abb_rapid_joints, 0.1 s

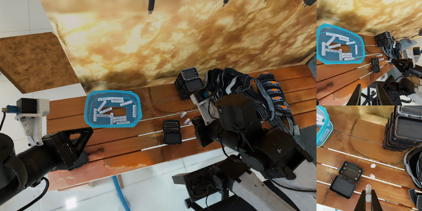R joints 14 34 30 -51 3 1, 186 -274 109, 56 9 -83, 19 -98 3, 9. L joints -46 62 39 -9 12 -50, 217 36 190, 43 -75 -50, -26 -64 73, 24. Camera 89 -30 615, 32 -26 -91, -32 -93 16
T_ROB_R: MoveAbsJ [13.6,34.4,29.9,-51.2,2.9,0.8], vmax, fine, tool0;
T_ROB_R: g_MoveTo 9.5;
T_ROB_L: MoveAbsJ [-45.5,61.5,38.8,-8.5,12.5,-50.2], vmax, fine, tool0;
T_ROB_L: g_MoveTo 24.2;

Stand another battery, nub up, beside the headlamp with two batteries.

T_ROB_R: MoveAbsJ [11.4,35.6,29.8,-53.4,1.7,1.9], vmax, fine, tool0;
T_ROB_R: g_MoveTo 4.1;
T_ROB_L: MoveAbsJ [-46.1,59.0,35.0,-3.7,10.6,-46.9], vmax, fine, tool0;
T_ROB_L: g_MoveTo 25.3;
